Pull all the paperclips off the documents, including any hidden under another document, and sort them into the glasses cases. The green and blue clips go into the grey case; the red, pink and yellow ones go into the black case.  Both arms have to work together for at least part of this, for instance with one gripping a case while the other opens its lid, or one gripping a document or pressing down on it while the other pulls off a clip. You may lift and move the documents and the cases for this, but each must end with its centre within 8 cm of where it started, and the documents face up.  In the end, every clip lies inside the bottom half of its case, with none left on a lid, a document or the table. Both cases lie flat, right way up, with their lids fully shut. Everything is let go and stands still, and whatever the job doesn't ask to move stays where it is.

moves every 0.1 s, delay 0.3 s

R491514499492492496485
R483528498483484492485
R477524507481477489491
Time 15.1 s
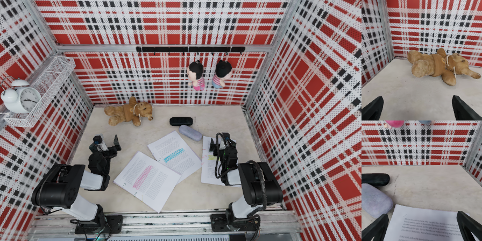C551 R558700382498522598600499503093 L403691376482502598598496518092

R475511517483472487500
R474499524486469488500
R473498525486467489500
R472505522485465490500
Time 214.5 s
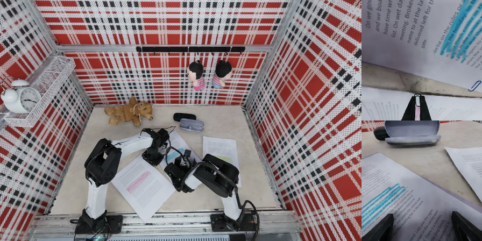C551 R512725364520541589597502477079 L464724351495599491584499446007

R498514494494497500500 L503498504
R498514494494497500500 L502499502
R498514494493497500500
R498514494493497500500
R498514494493497500500
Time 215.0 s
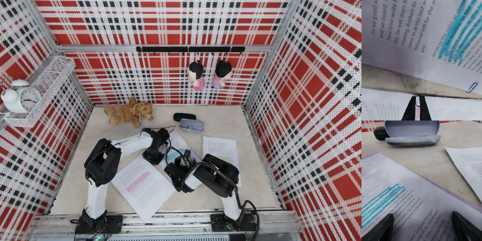C551 R512725364520541589597502477079 L465724352496600493584499446007

R498514494494497500500
R498514494494497500500 L498495499499500501500
R498514494493497500500 L496489499499499502500
R498514494493497500500 L506478513506499499500
R498514494493497500500 L516469526512498496500
R498514494494497500500 L532463545520497491500
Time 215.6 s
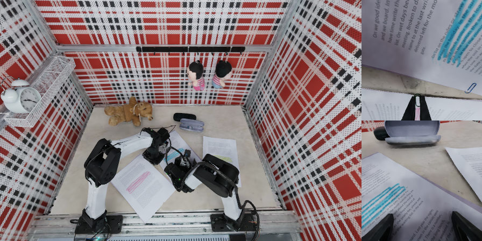C551 R512725364520541589597502477079 L466723353497600493584499446007

R498514494494497500500 L542461558525497488500
R498514494493497500500 L550464566528496486500
R498514494493497500500 L554470570529496485500
R498514494494497500500 L555478574529495485500
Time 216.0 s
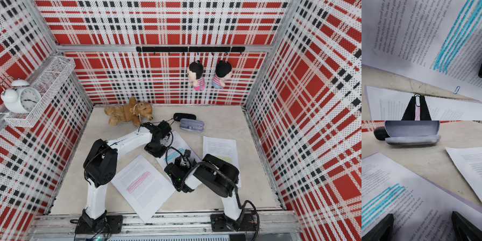C551 R512725364520541589597502477079 L472713363503600508585502448007

R498514494493497500500 L556486575529494485500
R498514494493497500500 L555489574528493484500
R498514494493497500500 L556487574528493483500
R498514494493497500500 L553491568525494483500
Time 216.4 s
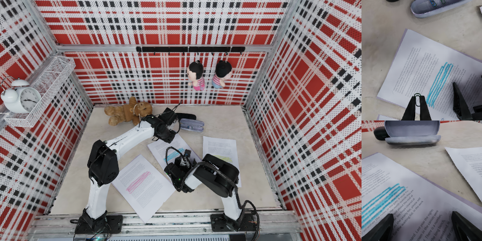C551 R512725364520541589597502477079 L487698383519590539587503451007

R498514494493497500500 L549496562523495484500
R498514494493497500500 L536508546516496488500
R498514494494497500500 L527516534512498492500
R498514494494497500500 L518524522507499495500
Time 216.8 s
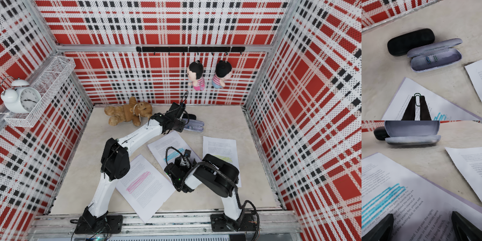C551 R512725364520541589597502477079 L502692404529573562590502457007

R498514494493497500500 L513527517505499496500
R498514494493497500500 L510534514504499498500
R498514494494497500500 L508543512
R498514494493497500500 L505553510500499501500
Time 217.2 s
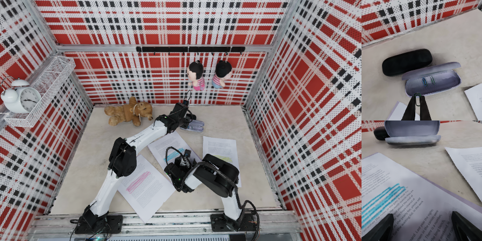C551 R512725364520541589597502477079 L509694413532564570591499459007

R498514494493497500500 L504558509
R498514494493497500500 L503555508
R498514494493497500500 L502549506498500501500
R498514494494497500500 L502541505
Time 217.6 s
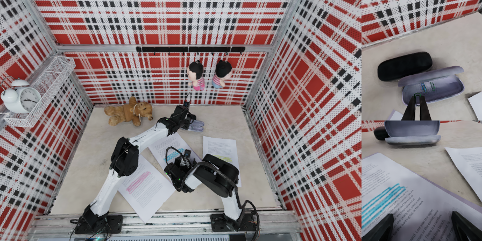C551 R512725364520541589597502477079 L510699415533561572591499459007

R498514494493497500500 L503536504
R498514494493497500500 L503532503
R498514494493497500500 L502530503
R498514494494497500500 L501529502
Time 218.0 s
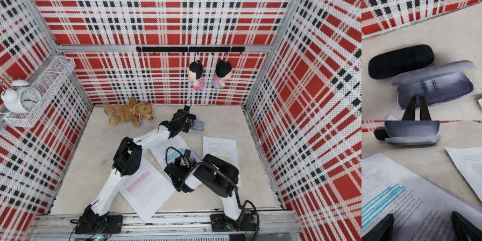C551 R512725364520541589597502477079 L511707415532563571591499459007

R498514494493497500500 L501529502
R498514494493497500500 L501529502
R498514494494497500500 L501530501
R498514494494497500500 L500527500498500502500
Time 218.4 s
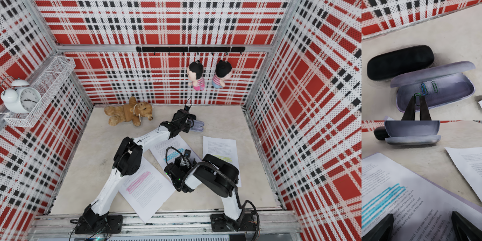C551 R512725364520541589597502477079 L511707416533562572591499459007

R498514494493497500500 L500518500
R498514494493497500500 L501504501
R498514494493497500500 L501494502
R498514494493497500500 L501491502
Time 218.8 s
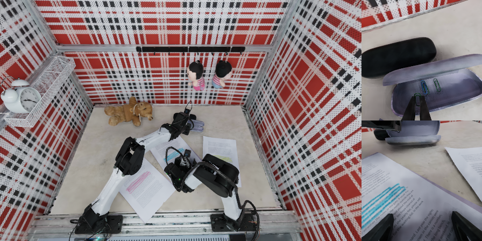C551 R512725364520541589597502477079 L511715416532564570591500459007

R498514494494497500500 L501493501
R498514494494497500500 L501494501
R498514494493497500500 L500494501
R498514494493497500500 L500494501
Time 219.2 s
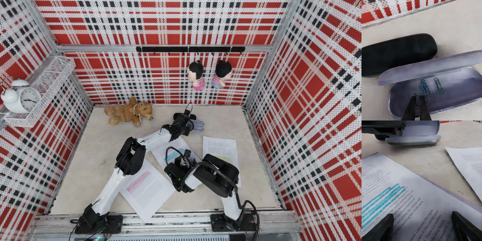C551 R512725364520541589597502477079 L511716416532564570591500459007

R498514494493497500500 L500494501
R498514494494497500500 L500494501
R498514494493497500500 L500494501
R496501499499499502500 L500494501500500500519
R495488504504502504500 L500494501500500500519
R491473510509504507500 L500494501501500499511
R487459515512505510500 L500497500
R490458511511506508500 L499496499
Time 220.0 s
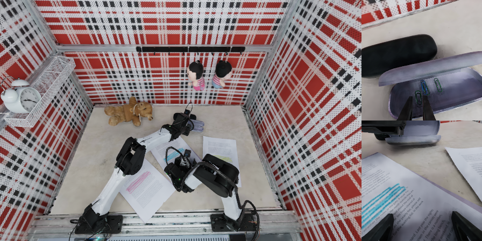C551 R512725364520541589597502477079 L511715416532564570591500459019

R497458504509507505500 L499493499
R504464486503506500500 L497488496
R507469470499504496500 L496483494499500501500
R496468460497496495500 L495475491
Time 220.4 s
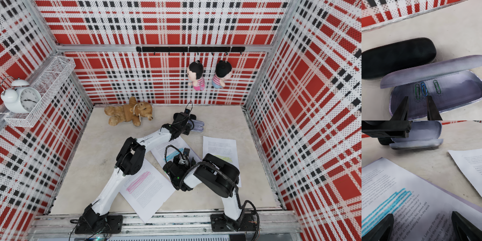C551 R510722366520541589597506476079 L512715416532563571591500459025

R484465457496489495500 L494469489498500502500
R488463462497481497500 L494462487
R496465466497475499500 L495459486497501502500
R518473472500474500500 L496459482496502503500
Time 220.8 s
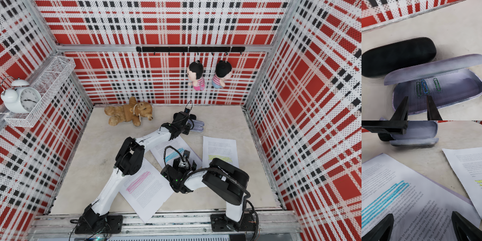C551 R510718357519546587598501478079 L511712415531564570591500459025

R526477478503474501500 L496459479495504503500
R525483487506481502500 L488476459489507507500
R518485495508486503500 L481491443483510511500
R503484502508492503500 L474510423477512515500
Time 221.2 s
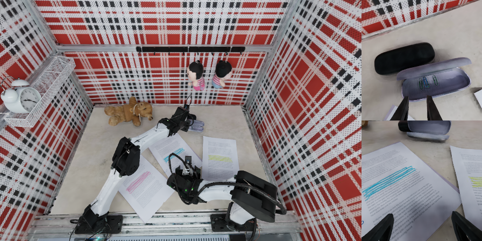C551 R513713344499553585600499502079 L509702413530566568591501459025

R496482505507496503500 L470526411473514518500
R491479507508498504500 L467538404471515520500
R493478508508500505500 L465541404470515520500
R494478508508501505500 L465541406471514519500
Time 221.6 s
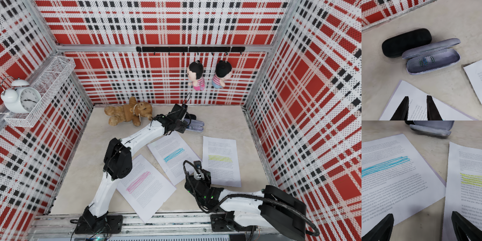C551 R521715340487553584599498516079 L502696399528577557588503453025

R495480507507501505500 L465538408471513518500
R497482506506502504500 L466537412473512517500
R498485505505502503500 L468535417475511516500
R499490504504502502500 L473529433480508513500
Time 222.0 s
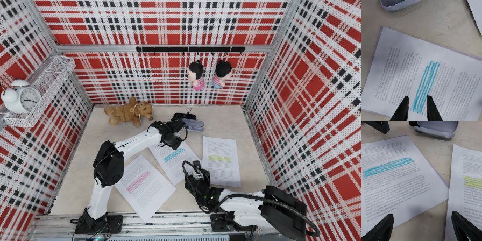C551 R520714340485552584598498519079 L493707372518594530581504441025

R499493503 L478522448484506510500
R498495502 L486511467490504506500
R498497501 L490504479494503504500
R499499500 L493500485495502502500
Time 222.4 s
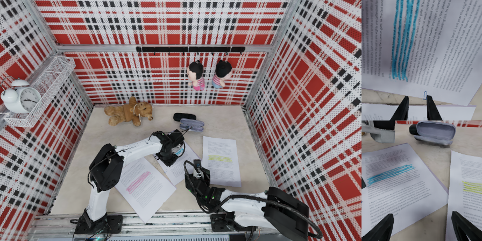C551 R520710341485548586598500518079 L485718351505600508575501433025

L493499486496502502500
R500501499 L493500486496502502500
L493501486496501503500
L494501488496501503500
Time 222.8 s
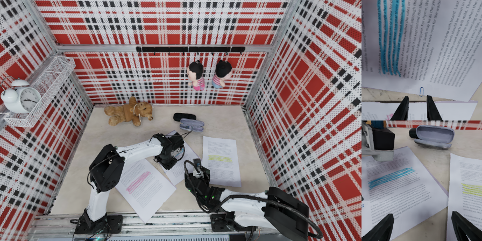C551 R519709342485547587599501517079 L484719348504600504574500432025

L496501491497501502500
L497501495
L498501498
hold
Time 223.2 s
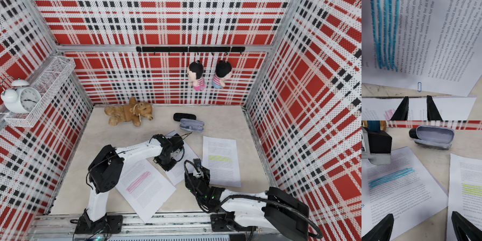C551 R519709342485547587599501517079 L483719345503600502573500432025

hold
hold
R490495508503497505500 L502502502501500499500
R479488517507494510500 L503504503501499498500
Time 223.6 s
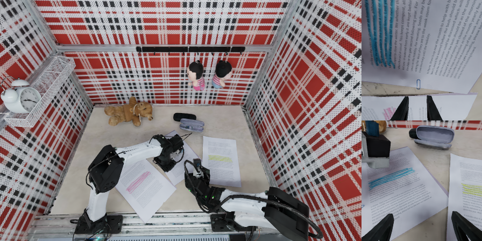C551 R519709342485546587599501517079 L483719344502600500573499431025

R481502527506495508500 L502509503
R488518533503497504500 L502512503
R495529532501498500500 L502514503
R496529529501498500500 L503514503501499499500
R493519522502497502500 L503513504
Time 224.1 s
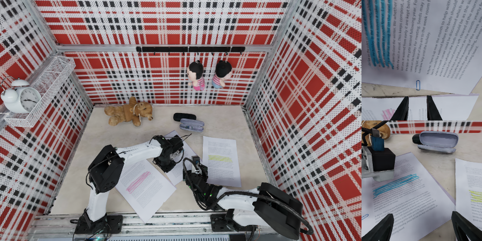C551 R517710347482543588598505517079 L482721343502600500573499431025

R490511517504497504500 L502513503
R490508511504497504500 L501513503
R494511507502498503500 L501512503
R498513503500498501500 L503509504
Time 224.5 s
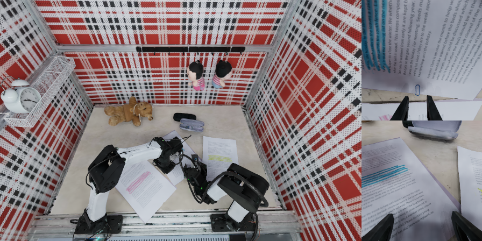C551 R519723355487548587599499515079 L482724343502600500573499431025

R500512501 L502509503
R501511498 L502509502
R502511496497498498500 L501509502
R503512495496498498500 L501508502
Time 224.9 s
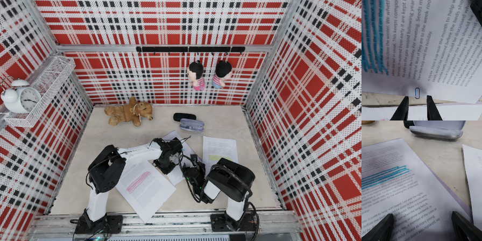C551 R517725357486545588599502515079 L482725343503600501573499431025

R503512495496498497500 L501508502
R502512495496498497500 L500508502
R503512494496498497500 L500508501
R503511495496498498500 L499507500
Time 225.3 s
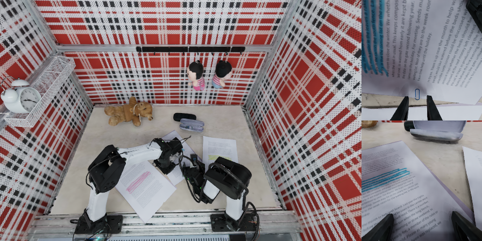C551 R517725358485544589599502515079 L482725343503600501573499431025

R503511495496498498500 L499504500
R503510494496498498500
R503510494496499498500
R503510494496499497500
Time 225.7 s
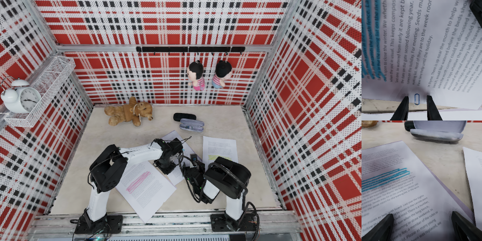C551 R517725358485543589599502516079 L483727344503600501573499431025

R503510494496499497500
R503509495496499498500
R502509495496499498500
R502509495496499498500
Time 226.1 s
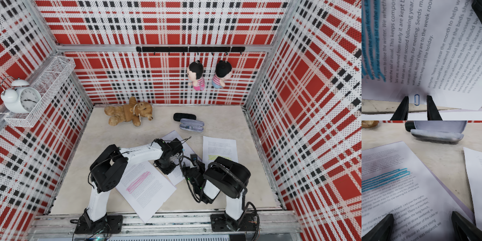C551 R517725358484543589599502516079 L483727344503600501573499432025

R502509495496499498500
R502509495496500498500
R502509495496500498500
R502509495496500498500
R503509495496500498500
R503509495496500498500
R503509495496500498500
R502509496497499498500 L500500500500500501495
R501509497 L500500500500500501495
R502512497497500498500 L500499500500500501495
R503514496496500498500 L500498500500500500495
R503514496496500497500 L500497500499500500495
R503515495495499497500 L500497499499500500495
R503515495494499497500 L500494499499500500495
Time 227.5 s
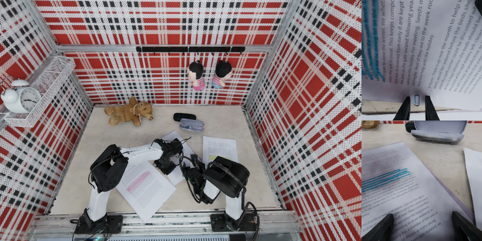C551 R517725358484542589599503516079 L482727343502600500573499432019

R503514495494499497500 L500493499500500500495
R503515495494499497500 L499488499500500500495
R503515495494499497500 L499485499500500500495
R503515495494499497500 L497484498499500501495
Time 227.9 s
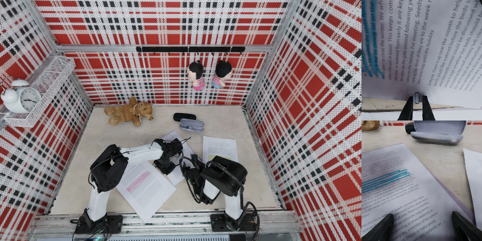C551 R517725358484541590599503516079 L482727343501600499573499432012

R503514495494499497500 L496484497498500502500
R503514495494499496500 L496488496498500502500
R503515495494499496500 L495492495498500502500
R503515495494499497500 L493495494498500502500
